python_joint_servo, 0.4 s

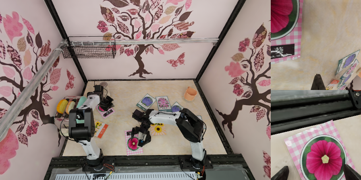R joints 55 116 77 -49 -36 -111, 128 56 34, -48 35 -80, 28 93 24, 89. L joints 2 102 72 -41 26 -50, 391 249 82, 30 -41 -86, 66 -56 50, 0. Camera -129 73 881, 65 -1 -76, -2 -100 -1
right.servo_j([0.968, 2.024, 1.345, -0.863, -0.632, -1.942])
right.gripper.move(0.089)
left.servo_j([0.039, 1.787, 1.257, -0.709, 0.448, -0.871])
left.gripper.move(0.000)

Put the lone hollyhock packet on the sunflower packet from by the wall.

right.servo_j([0.976, 2.035, 1.342, -0.878, -0.650, -1.941])
left.servo_j([0.040, 1.801, 1.269, -0.702, 0.495, -0.854])
